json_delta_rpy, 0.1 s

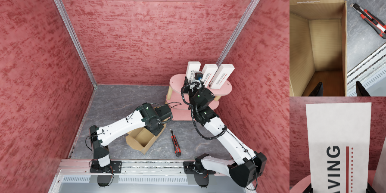R 393 -213 433, 99 -7 12, -7 -100 6, 55. L 163 0 232, 16 -15 -98, -65 -76 2, 45. Camera -128 61 899, 63 0 -78, 1 -100 1

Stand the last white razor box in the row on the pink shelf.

{"right": {"position": {"x": 0.1, "y": -0.9, "z": -6.7}, "rotation": {"roll": 0.0, "pitch": -0.3, "yaw": -0.2}, "grip": 0.53}, "left": {"position": {"x": 0.5, "y": -0.3, "z": 0.7}, "rotation": {"roll": -0.3, "pitch": -0.1, "yaw": 0.0}}}
